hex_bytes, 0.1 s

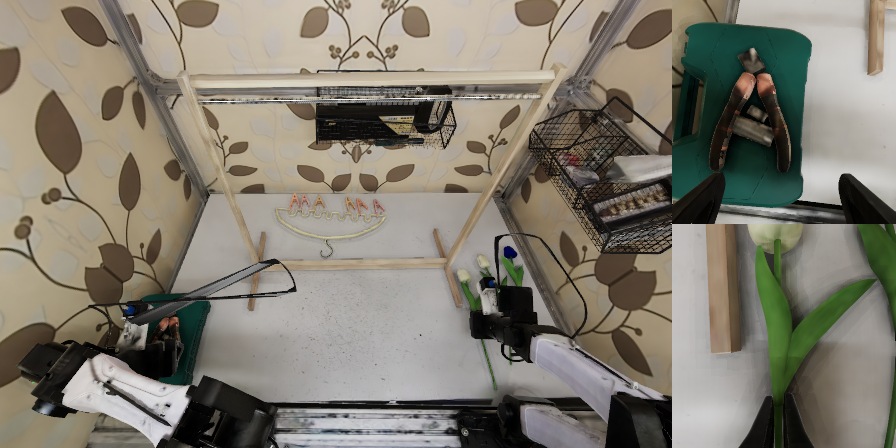R 382 783 305, 1 87 50, 100 0 -2, 6. L -387 661 189, -4 86 51, 99 -1 11, 85. Camera 802, 0 77 64, 100 0 0

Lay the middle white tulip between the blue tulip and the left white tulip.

7F97FC8048187FA7FBFFF800800800800800800155
